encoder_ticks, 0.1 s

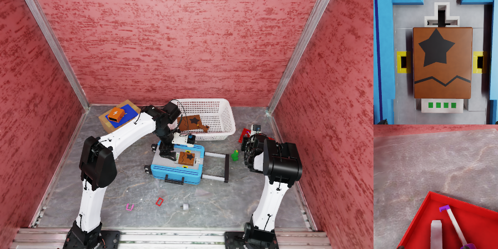R joints -12 117 43 50 -7 0, 480 -382 44, 91 -6 -41, -8 -100 -3, 41. L joints -36 122 113 -70 18 61, 333 -4 139, -5 -34 -94, -99 15 0, 79. Camera -135 -45 882, 64 -1 -77, 1 -100 1
1917,3382,2541,2615,1963,2043,41,1642,3437,3328,1246,2248,2740,79

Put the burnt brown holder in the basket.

1916,3382,2541,2615,1963,2043,41,1628,3446,3329,1261,2246,2724,79
